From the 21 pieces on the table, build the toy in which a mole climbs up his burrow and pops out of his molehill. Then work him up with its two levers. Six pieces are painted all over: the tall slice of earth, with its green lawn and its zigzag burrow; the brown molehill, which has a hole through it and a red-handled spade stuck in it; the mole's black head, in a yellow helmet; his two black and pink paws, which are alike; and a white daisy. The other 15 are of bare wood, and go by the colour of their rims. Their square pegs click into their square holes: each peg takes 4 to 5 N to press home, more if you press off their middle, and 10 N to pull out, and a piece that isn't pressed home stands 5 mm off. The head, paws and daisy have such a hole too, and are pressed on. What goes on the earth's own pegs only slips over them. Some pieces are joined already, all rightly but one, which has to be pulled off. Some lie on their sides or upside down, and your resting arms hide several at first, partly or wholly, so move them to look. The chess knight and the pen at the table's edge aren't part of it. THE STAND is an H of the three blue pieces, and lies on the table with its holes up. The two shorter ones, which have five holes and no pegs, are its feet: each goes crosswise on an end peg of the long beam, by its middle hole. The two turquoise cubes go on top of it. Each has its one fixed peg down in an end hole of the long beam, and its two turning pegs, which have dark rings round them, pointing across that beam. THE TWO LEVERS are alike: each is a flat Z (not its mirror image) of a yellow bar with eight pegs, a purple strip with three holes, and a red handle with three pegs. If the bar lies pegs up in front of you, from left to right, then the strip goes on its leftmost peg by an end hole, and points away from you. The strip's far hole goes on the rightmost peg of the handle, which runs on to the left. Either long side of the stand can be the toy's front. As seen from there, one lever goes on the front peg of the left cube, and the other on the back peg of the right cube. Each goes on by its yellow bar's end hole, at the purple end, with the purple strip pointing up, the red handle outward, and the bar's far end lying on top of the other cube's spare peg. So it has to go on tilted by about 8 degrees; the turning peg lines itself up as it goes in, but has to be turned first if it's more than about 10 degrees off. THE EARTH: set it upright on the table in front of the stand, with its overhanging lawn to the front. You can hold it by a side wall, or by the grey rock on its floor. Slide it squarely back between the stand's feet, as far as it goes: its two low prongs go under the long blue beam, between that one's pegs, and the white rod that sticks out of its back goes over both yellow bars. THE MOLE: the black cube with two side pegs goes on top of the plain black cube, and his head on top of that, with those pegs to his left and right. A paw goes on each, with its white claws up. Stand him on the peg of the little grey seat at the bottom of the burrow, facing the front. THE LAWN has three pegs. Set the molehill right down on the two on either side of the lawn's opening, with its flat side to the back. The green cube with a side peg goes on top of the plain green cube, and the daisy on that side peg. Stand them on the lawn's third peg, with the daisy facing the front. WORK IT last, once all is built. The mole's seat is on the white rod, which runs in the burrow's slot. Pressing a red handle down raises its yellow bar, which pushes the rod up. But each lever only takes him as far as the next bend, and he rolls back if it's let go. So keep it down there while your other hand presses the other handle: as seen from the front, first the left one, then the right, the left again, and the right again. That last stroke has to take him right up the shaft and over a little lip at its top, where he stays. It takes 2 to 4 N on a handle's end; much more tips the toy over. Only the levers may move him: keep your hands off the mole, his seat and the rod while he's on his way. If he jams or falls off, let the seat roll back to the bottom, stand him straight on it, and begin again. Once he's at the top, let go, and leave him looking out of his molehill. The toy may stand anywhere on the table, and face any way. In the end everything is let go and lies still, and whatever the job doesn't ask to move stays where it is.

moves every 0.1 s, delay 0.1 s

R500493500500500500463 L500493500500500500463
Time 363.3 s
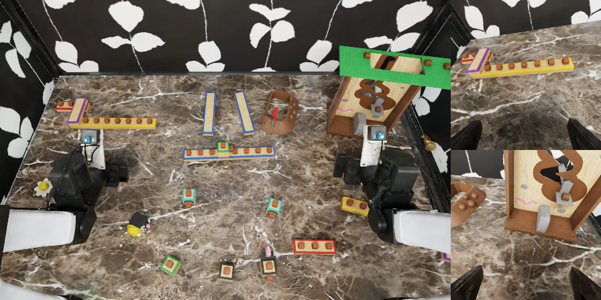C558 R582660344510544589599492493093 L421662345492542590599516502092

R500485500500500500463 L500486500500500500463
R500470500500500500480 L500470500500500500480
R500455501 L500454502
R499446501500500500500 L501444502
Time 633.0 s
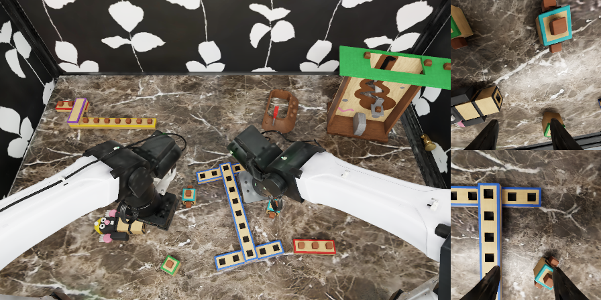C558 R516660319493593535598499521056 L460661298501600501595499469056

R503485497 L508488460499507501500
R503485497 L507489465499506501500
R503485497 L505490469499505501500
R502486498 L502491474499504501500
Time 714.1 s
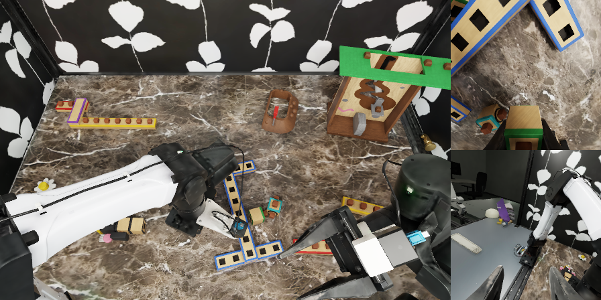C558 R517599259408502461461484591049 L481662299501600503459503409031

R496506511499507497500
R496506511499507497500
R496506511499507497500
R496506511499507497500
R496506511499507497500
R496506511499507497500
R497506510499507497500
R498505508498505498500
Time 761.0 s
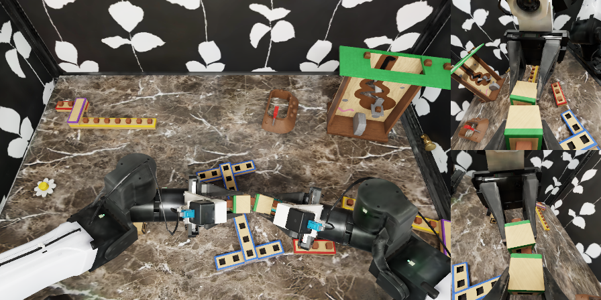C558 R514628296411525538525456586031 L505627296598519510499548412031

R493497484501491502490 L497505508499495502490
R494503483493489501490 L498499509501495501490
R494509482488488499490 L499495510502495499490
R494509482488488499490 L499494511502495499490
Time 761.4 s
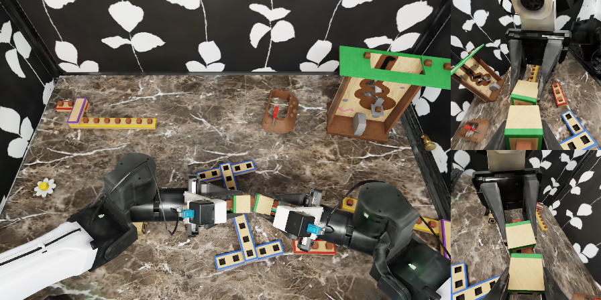C558 R514628295411524539525455586031 L505627295598519510499548412031

R494509482497490500490 L499494511502495499490
R494509481507492501490 L499494510502495499490
R494507482505492501490 L499498509501496500490
R494503484502491501490 L498501509500495501490
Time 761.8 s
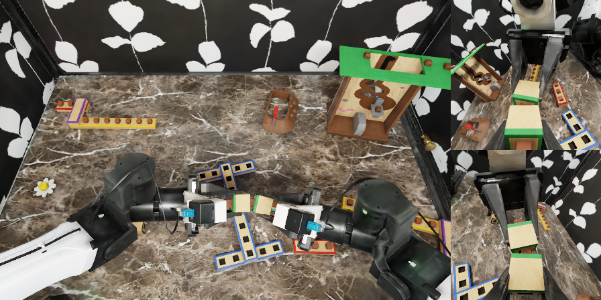C558 R514628295411525537524456587031 L505627296598519510499548412031

R495500487497491501490 L498504510500494502490
R494497488496491501490 L498507509499494503490
R494496488496490501490 L497507510499494503490
R496497490498493501490 L498506507499496502490
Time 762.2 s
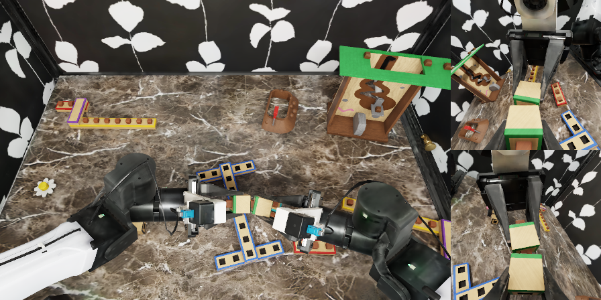C558 R514628295411525537524456587031 L505627295598519509499548412031

R497499492502495502490 L499505504499498502490
R497499491502495502490 L499504504499498502490
R497499491502495502490 L499505504499497502490
R497499491502495502490 L499505505499497502490
R497499491502495502490 L499505505499497502490
R497499491502495502490 L499505504499497502490
R497498491502495502490 L499505504499497502490
R497499492502495502490 L499505504499497502490
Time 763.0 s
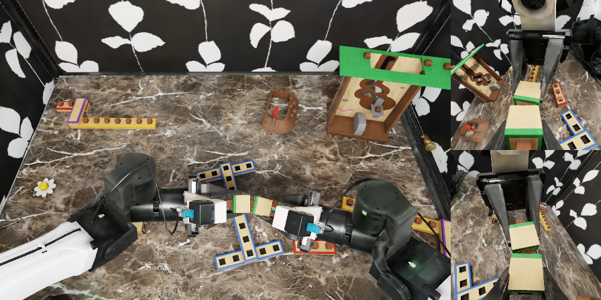C558 R514628295410525537524457587031 L505627296598519510499548412031

R497499492501495502490 L499505505499497502490
R497499493501495501490 L498505505499497502490
R496499492501495501490 L499505505499497502490
R496499492501495501490 L499505505499497502490
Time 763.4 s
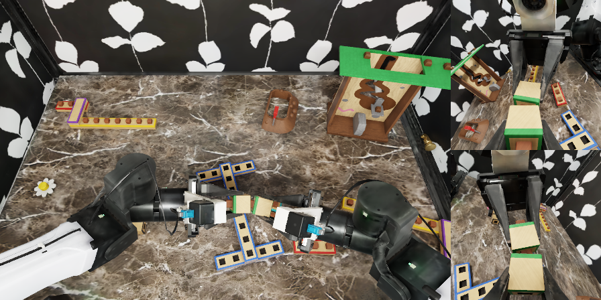C558 R514628294410525537524456587031 L505627295598519509499548412031

R497499493501495501490 L499505505499497502490
R497499493501495501490 L499505505499497502490
R496499492501495501490 L499505505499497502490
R494497492503489503490 L498504507499496502490
R492494491505484506490 L498503509500495501490
R492495493506479507490 L499503507500496501490
R493495493506476508490 L500502503500499501490
R493495492507475507490 L501501498499501500490
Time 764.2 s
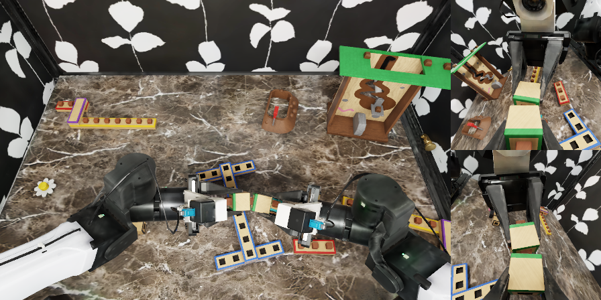C558 R513629296408522531519456588031 L505627297597520512501549413031

R493495492507476507490 L502499494499504499490
R494492492506480506490 L503497493500504499490
R494491493506482505490 L503496493500505498490
R491487489505486505490 L504496492501505498490
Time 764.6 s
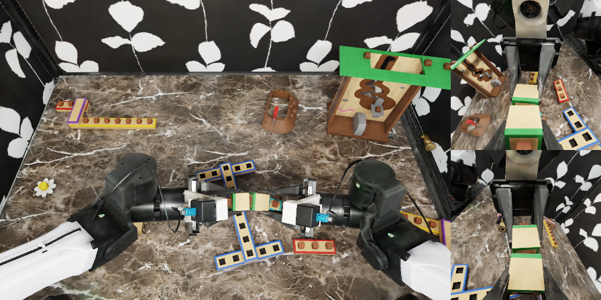C558 R513630297403516517507454588031 L505628297597521513501548412031

R488484487506488504490 L505497492500505498490
R487482485507486505490 L506497491500505498490
R486480483508481507490 L508498489500506499490
R486478482508486506490 L508498490500506499490
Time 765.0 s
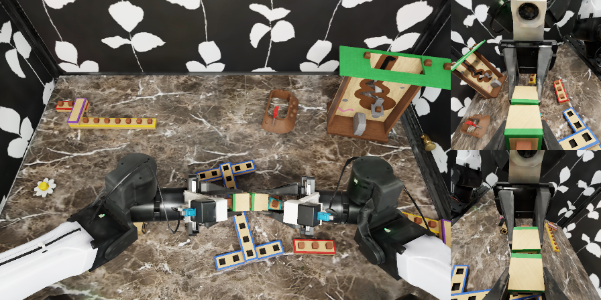C558 R512630297402515513504453588031 L505628297597521512501548412031

R487475480507493504490 L508498489500506498490
R490476483507494504490 L508497491500505498490
R490480485506492504490 L507499492500504499490
R493489490503492503490 L505502495
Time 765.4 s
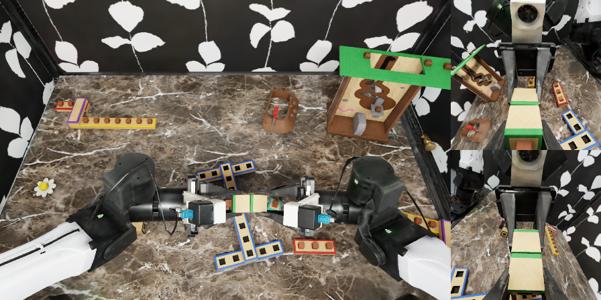C558 R511628296402514512503451587031 L505627296598519510499549413031

R495493493502493502490 L504501497499502500490
R497496496501495502490 L503502498
R499498497500496501490 L502501499499501500490
R500499499500497501490 L501500499
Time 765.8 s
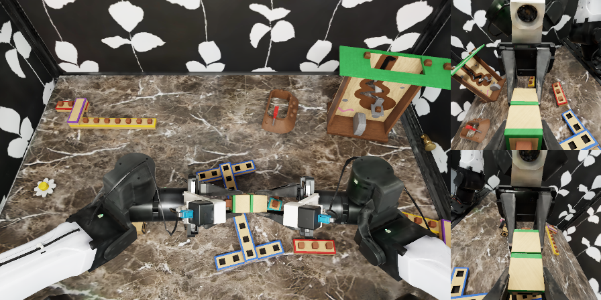C558 R511628296402514512503451587031 L505627296598519510499549413031

R500500499499498501490 L501500500
R502502501499499500490 L500500500499500500490
R503504502498500499490 L500499501
R502502501 L500499500
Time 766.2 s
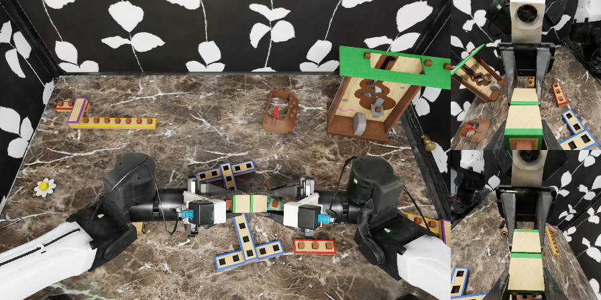C558 R511628296402514511503451587031 L505627296598519510499549413031

R501501500499499500490 L501500500
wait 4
R500500500499499500520
R500500500499499500520
R500499500499500500518
R501505503497502498500 L500494498
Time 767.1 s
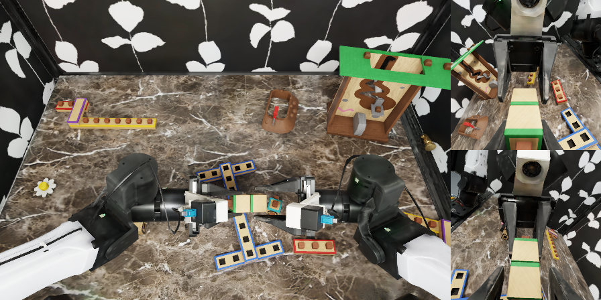C558 R511626295401512508501449586048 L505629296597521511500547412031

R509508503495504497500 L500491497502502497490
R517508503495504497500 L500491497502502497490
R528507501495504496500 L500491497502502497490
R535509500493504495500 L500491497503502497490
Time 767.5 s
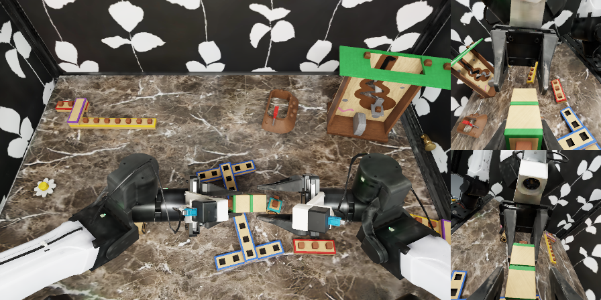C558 R513624295401509507501446584049 L505629296597522511500546411031

R529513497491503495500 L500491497503502497490
R520515495490502495500 L500491497503502497490
R511518495489501496500 L499493498503502500490
R506517497489502496500 L497495498502502502490
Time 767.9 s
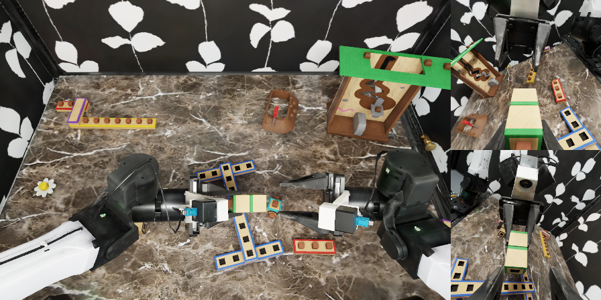C558 R521622295401510509502444583049 L505629296597522511500546411031

R504515500490503496500 L495498498502502507490
R503514501491504496500 L493498499503502510490
R503513502491504496500 L490500500504503514490
R503513503492504496500 L488505500503503518490
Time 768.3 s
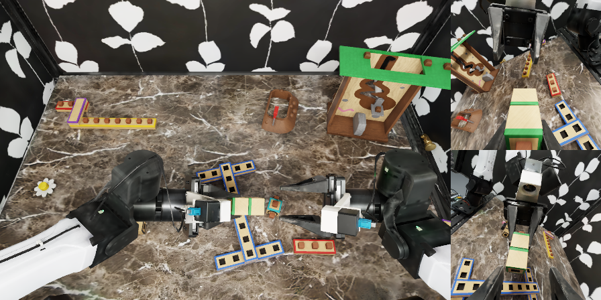C558 R522623294401510507500446584049 L504631296595530510495544410031

R503513503492504496500 L484511500502503522490
R503513503492505496500 L482516499501502524490
R503514503491505496500 L480520499500502526490
R503514503491505496500 L479524499498502527490
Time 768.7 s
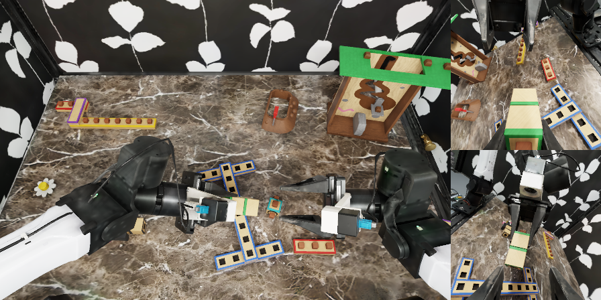C558 R522623293401510506500445583049 L501633297587548509485544411031

R503514503491505496500 L479524498498503528490
R503514503491505496500 L479523497498503527490
R503514503491505496500 L479521497498503527490
R503514503491505496500 L480520495498504526490
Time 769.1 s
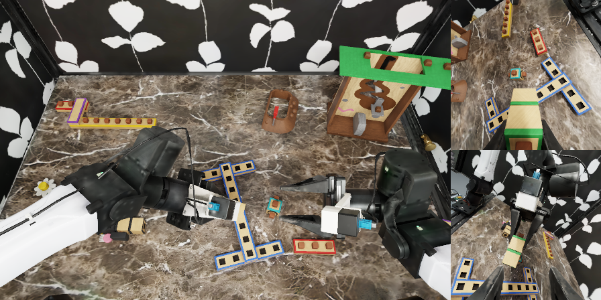C558 R522623293401510506500445584049 L496640298571570508475536410031

R503513504492505497500 L480519495498504526490
R503512503493504497500 L480518496498503526490
R503509502494503498500 L480517496498503526490
R502509501495502498500 L480516497498503526490
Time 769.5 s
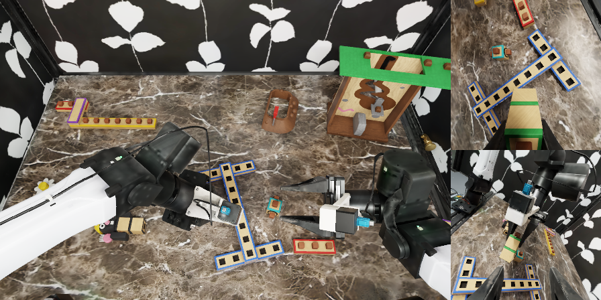C558 R522624294401512508501448585049 L492646299550587506465526410031

R501508501496502498500 L479516497498503526490
R501507501496502499500 L478516497498503527490
R501507501496502499500 L478515497498503526490
R501507500496501499500 L478514497498502526490
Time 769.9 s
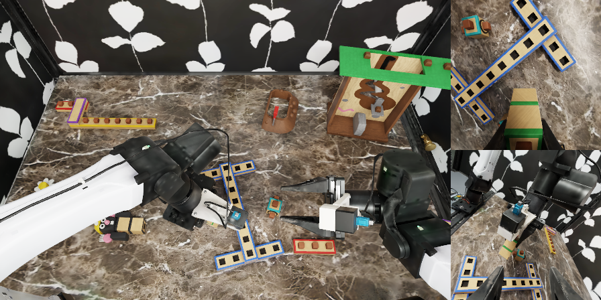C558 R522625294401513509501449586049 L487652299526597504458515410031

R501507500496501499500 L479515497497502523490
R501507501496501499500 L481515496497502520490
R501507501496502499500 L485510496497501514490
R501507501496501499500 L490508496498500508490
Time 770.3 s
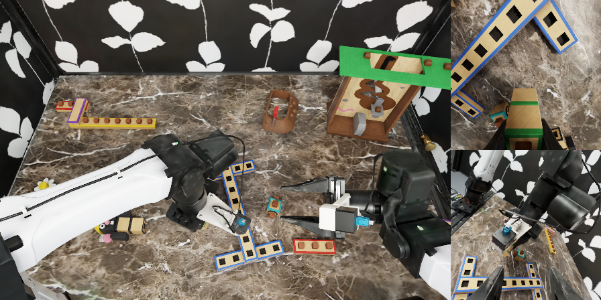C558 R522625294401513509501449586049 L483658300504600503454505411031

R501507500496501499500 L494506496498500504490
R501507500496501499500 L496507496
R501507500496501499500 L497510495
R501507500496501499500 L497512494
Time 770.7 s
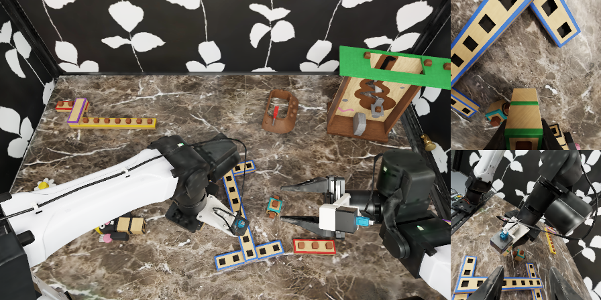C558 R522625294401513509501449586049 L482659300500600504454503411031

R501506500496501499500 L497513494497500502490
R501507500496501499500 L497513494
R501506500497501499500 L498510494
R501506501497501499500 L498507494
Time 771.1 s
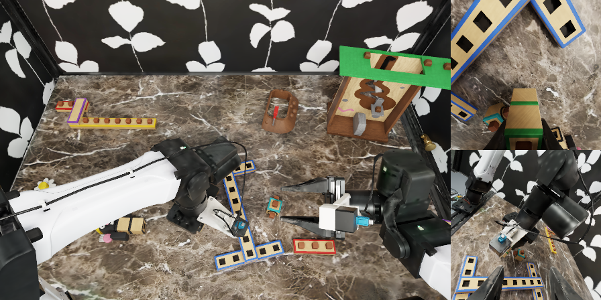C558 R523625294401513509501450586049 L482662300499600504454503411031

R500505501497501499500 L498505494
R500505501 L497504494
R500505500 L497504494
R500505500 L497504493497501501490
R500505500 L497504493497501501490
R500505500 L497504493497501501490
R500505500 L497504493497501501490
R500505500 L497504493497501501490
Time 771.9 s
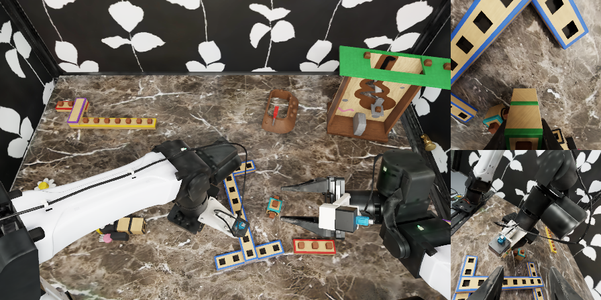C558 R523625294401513509501450587049 L482662300499600504454503411031

R500505500 L497503494
R500504500 L498502495
R500503499 L499501496
R500503499 L500501497
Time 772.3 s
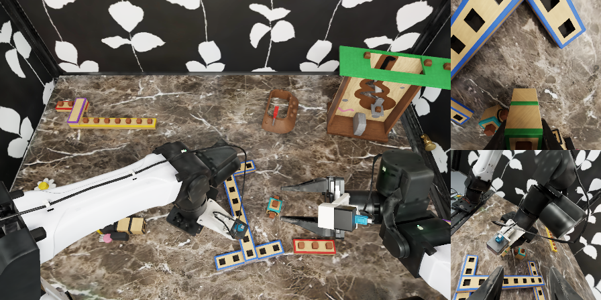C558 R523626294401514509502451587049 L481663300498600503454502411031

R500502499 L500500497
L500500497
L500500497
L500500497
R500502499 L500500497
L500500497
L500500497
L500500498
L499500498
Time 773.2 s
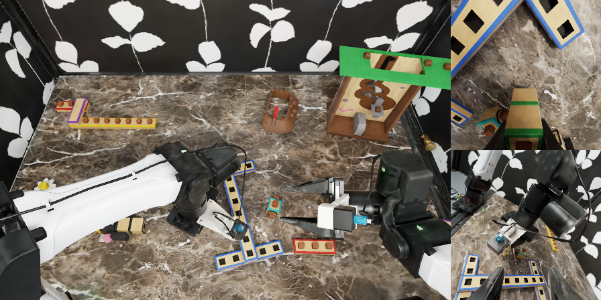C558 R523626294401514509501452588049 L481663299499600503454502411031

L499500498
hold
L499505499
L499509499
L499511499500500499490
L501511502
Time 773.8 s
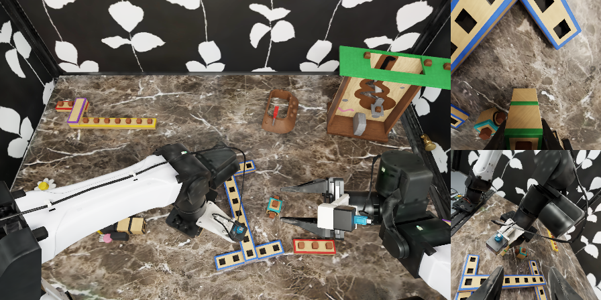C558 R523626294401514509501452588049 L481664298498600501454500411031

L503510503
L505509505501501497490
L504507505
L503507505
